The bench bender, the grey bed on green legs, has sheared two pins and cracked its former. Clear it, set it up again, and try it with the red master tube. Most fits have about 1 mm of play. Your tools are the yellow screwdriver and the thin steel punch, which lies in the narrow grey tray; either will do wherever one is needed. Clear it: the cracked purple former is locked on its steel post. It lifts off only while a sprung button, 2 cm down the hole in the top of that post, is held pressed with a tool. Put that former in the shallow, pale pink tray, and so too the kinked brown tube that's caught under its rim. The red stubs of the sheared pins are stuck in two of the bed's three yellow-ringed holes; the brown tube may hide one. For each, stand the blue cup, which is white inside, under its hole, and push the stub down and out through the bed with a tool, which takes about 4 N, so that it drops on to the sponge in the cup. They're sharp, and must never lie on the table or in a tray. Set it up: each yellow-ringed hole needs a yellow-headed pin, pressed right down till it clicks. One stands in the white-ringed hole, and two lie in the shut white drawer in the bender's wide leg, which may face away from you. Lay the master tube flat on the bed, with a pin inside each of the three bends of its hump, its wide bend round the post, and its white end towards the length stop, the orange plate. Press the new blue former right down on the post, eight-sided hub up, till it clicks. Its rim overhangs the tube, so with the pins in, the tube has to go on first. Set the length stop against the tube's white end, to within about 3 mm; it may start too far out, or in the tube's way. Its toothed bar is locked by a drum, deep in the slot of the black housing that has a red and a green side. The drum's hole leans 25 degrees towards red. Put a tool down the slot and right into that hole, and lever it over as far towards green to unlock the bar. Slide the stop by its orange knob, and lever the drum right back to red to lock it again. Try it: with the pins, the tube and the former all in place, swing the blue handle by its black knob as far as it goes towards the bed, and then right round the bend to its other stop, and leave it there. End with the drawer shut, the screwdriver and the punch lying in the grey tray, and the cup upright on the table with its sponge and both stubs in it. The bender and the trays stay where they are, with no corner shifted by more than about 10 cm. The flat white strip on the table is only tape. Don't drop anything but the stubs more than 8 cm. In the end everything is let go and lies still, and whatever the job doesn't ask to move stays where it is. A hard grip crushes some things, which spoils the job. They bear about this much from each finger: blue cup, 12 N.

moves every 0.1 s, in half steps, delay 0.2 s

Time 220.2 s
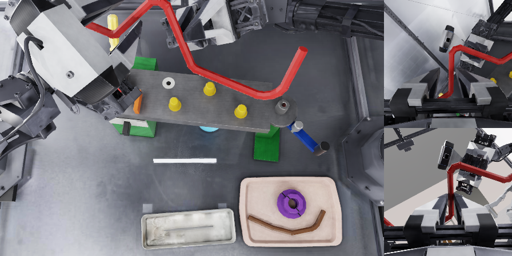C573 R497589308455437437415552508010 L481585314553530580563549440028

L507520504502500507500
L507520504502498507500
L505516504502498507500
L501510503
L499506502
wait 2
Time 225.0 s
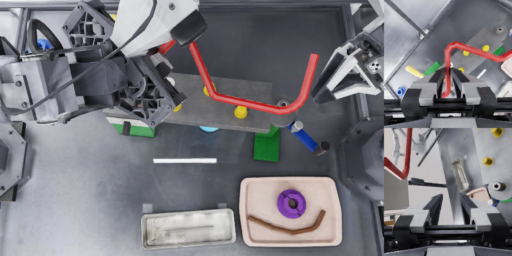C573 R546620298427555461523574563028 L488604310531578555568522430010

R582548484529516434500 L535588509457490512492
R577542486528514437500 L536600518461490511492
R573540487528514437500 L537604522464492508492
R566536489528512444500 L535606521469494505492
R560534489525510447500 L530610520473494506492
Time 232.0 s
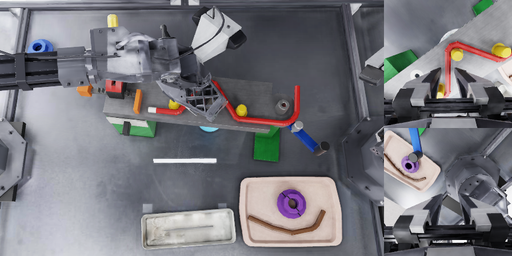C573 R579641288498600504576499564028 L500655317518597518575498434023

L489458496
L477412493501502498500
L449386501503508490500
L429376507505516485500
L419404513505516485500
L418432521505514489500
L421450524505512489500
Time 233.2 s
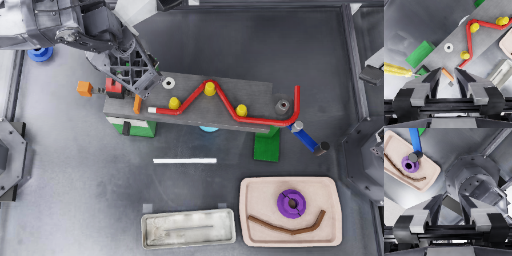C573 R579641288498600504576499564028 L477632320529594519565495424023

L449498522502510492500
L442510524505514491500
L429514533505514489500
L452510525502508492500
L457520524502508492500
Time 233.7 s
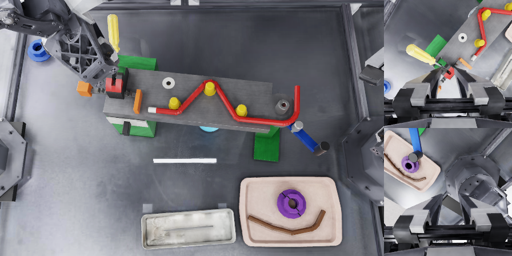C573 R579641288498600504576499564028 L464631325537591518556494417023

L452530525502514492500
L437538535503514490500
L456526526502506492500
L461530524502506492500
L459540523502512492500
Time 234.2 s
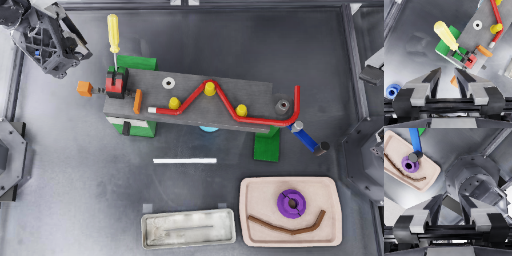C573 R579641288498600504576499564028 L451635331544588517548493412023

L446548534502512492500
L463536526500506494500
L465536525500506494500
L463546524500510492500
L450554535501510490500
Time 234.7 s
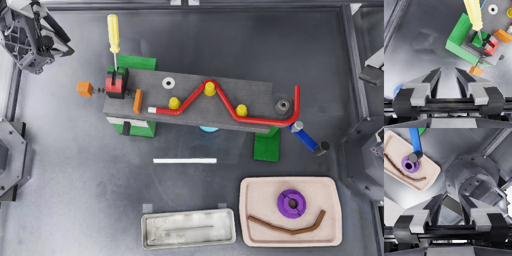C573 R579641288498600504576499564028 L441643336550585516540494408023

L467538525498504493500
L468536524499504491500
L466548523499510491500
L452560533499508491500
L467544525496504492500
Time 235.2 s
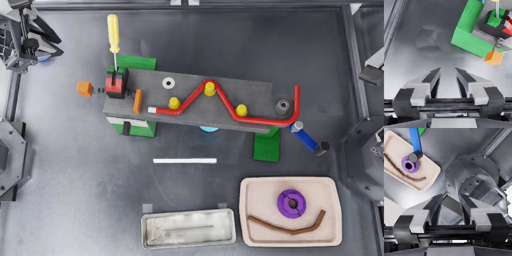C573 R579641288498600504576499564028 L433651340556582513530495405023

L468546522496506492500
L464552522496510492500
L453562530497510491500
L468544522494504492500
L466544521494504492500
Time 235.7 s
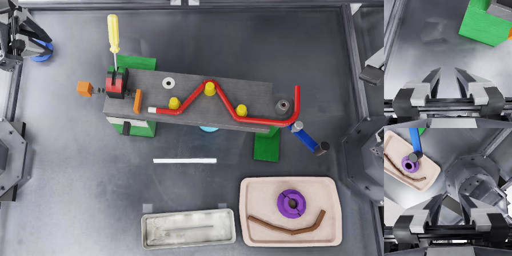C573 R579641288498600504576499564028 L423660346560579511522496403023

L462548522497510491500
L449558528497510489500
L467542519495504490500
L466540521495504490500
L459544523497510489500
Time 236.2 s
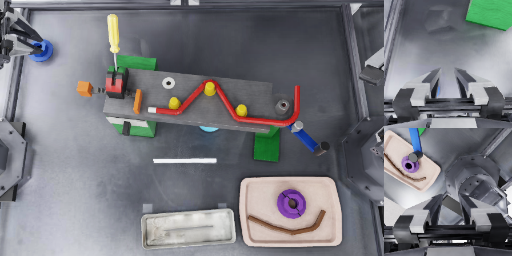C573 R579641288498600504576499564028 L414670351565576508515497401023

L448544532500510487500
L460530527499506489500
L470522524499506489500
L473518521501506490500
L471518520500506492500
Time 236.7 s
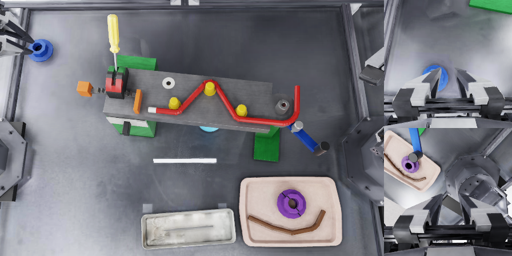C573 R579641288498600504576499564028 L405677355569572503507496400023

L474516517500504492500
L479512514500504494500
L486510512498504493500
L486510512500504494500
L487510509500504494500
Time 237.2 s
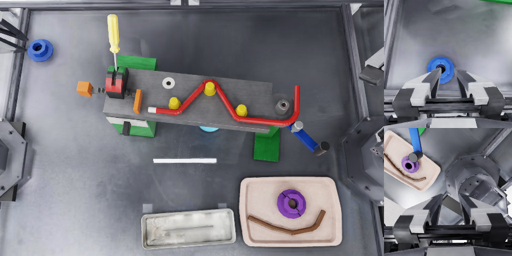C573 R579641288498600504576499564028 L399681358571570501503498400023

L486508510500502494500
L487508509500502494500
L491506508
L496504505
L501500504
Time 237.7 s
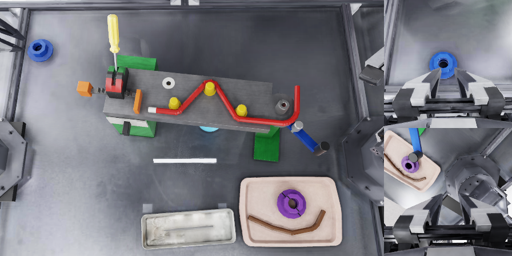C573 R579641288498600504576499564028 L396682359573569499501498400023

hold
L501502504
hold
hold
hold
hold
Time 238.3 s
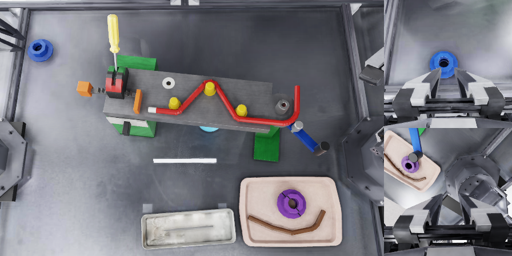C573 R579641288498600504576499564028 L396683360573568499500498400023

hold
hold
L500500500500500500535
L499500497500500500535
L498500499500500500522
